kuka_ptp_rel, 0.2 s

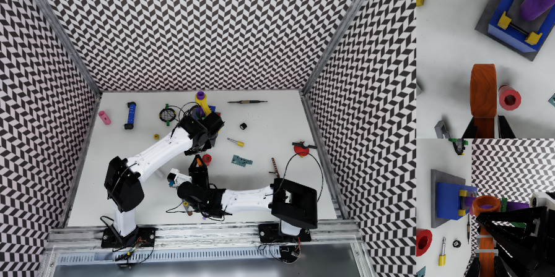R joints 75 100 52 20 70 -66, 255 31 170, 98 4 -17, 17 8 98, 14. L joints -47 110 102 -72 -17 -63, 311 43 161, 31 7 -95, 29 -96 2, 20. Camera -92 19 943, 49 -3 -87, -3 -100 2

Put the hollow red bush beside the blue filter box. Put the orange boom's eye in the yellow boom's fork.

R: PTP_REL {A1 -0.01, A2 0.00, A3 -0.02, A4 -0.03, A5 0.05, A6 0.00}
R: GRIP(0.0)
L: PTP_REL {A1 0.04, A2 0.40, A3 0.65, A4 -0.44, A5 0.04, A6 -0.05}
L: GRIP(0.0)
